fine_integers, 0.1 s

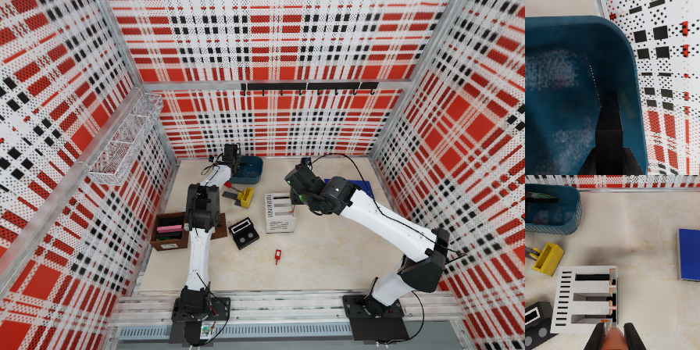R 312 -52 287, 71 7 -70, 7 -100 -3, 14. L 636 225 93, 75 2 -66, 65 -25 72, 15. Camera -138 87 896, 65 -1 -76, -1 -100 0
31220,-5239,28693,-28449,-725,-11908,1402,63599,22497,9279,19584,15395,8990,1521

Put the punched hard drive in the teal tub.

31216,-5241,28697,-28454,-728,-11906,0,63358,22284,7481,19833,15442,8736,0
